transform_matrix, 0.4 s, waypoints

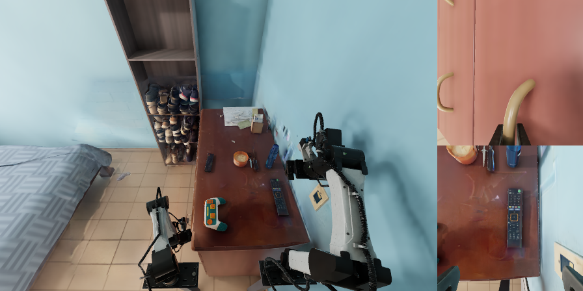R 270 -274 305, 45 1 -89, -3 -100 -2, 94. L 255 186 -340, 40 -68 -61, 1 -66 75, 12. Camera -96 43 839, 70 -1 -72, -2 -100 0
right matrix: 0.892 -0.028 0.451 0.270 -0.034 -0.999 0.006 -0.274 0.451 -0.021 -0.892 0.305; gripper: 0.094
left matrix: 0.914 0.014 0.405 0.255 0.313 -0.660 -0.683 0.186 0.257 0.751 -0.608 -0.340; gripper: 0.012

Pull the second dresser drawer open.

right matrix: 0.892 -0.028 0.451 0.270 -0.035 -0.999 0.006 -0.274 0.451 -0.021 -0.892 0.305
left matrix: 0.904 0.098 0.417 0.254 0.348 -0.737 -0.580 0.252 0.250 0.669 -0.700 -0.354; gripper: 0.000
